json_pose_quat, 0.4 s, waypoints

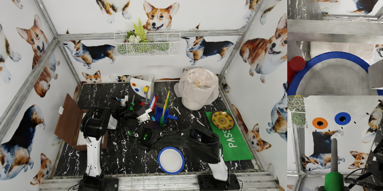R 336 129 233, 99 10 -5, -4 -12 -99, 18. L 439 86 113, 48 -88 -4, 4 -2 100, 42. Camera -128 69 894, 63 -1 -77, -3 -100 -1
{"right": {"position": [0.336, 0.129, 0.233], "rotation": [0.483, -0.564, 0.455, -0.492], "gripper": 0.018}, "left": {"position": [0.439, 0.086, 0.113], "rotation": [0.675, 0.694, 0.190, 0.163], "gripper": 0.042}}

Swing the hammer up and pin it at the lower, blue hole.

{"right": {"position": [0.341, 0.130, 0.231], "rotation": [0.482, -0.571, 0.447, -0.492], "gripper": 0.000}, "left": {"position": [0.443, 0.078, 0.116], "rotation": [0.680, 0.687, 0.189, 0.171], "gripper": 0.044}}
